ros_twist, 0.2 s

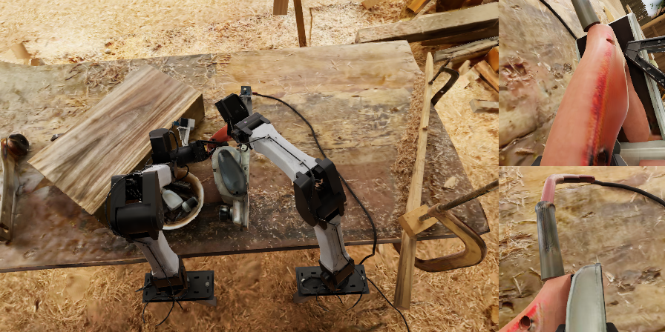R 479 8 156, 69 -8 -72, -12 -99 0, 25. L 421 117 110, 46 -84 -27, -39 -47 79, 42. Camera -105 10 971, 46 -1 -89, -4 -100 -1

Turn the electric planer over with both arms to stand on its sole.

right_twist: {linear: {x: -0.010, y: -0.072, z: -0.021}, angular: {x: 0.46, y: -0.08, z: -0.03}}
right_gripper: {position: 0.000}
left_twist: {linear: {x: -0.001, y: -0.046, z: 0.027}, angular: {x: 0.46, y: -0.07, z: 0.00}}
left_gripper: {position: 0.000}
